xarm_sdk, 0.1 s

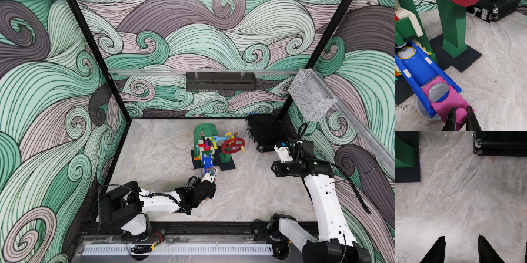R 236 -321 191, 47 6 -88, 14 -99 0, 39. L 217 -19 102, 72 -49 -49, -57 -82 -1, 13. Camera -126 57 887, 64 0 -76, 0 -100 0
right.set_servo_cartesian([235.5, -321.1, 190.6, 179.9, -28.0, 7.8])
right.set_gripper_position(358)
left.set_servo_cartesian([216.9, -18.7, 101.5, -179.1, -60.5, -35.6])
left.set_gripper_position(117)

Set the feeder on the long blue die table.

right.set_servo_cartesian([235.5, -320.9, 190.4, 179.9, -28.0, 7.8])
right.set_gripper_position(368)
left.set_servo_cartesian([221.4, -19.2, 101.5, -179.1, -60.5, -35.9])
left.set_gripper_position(98)
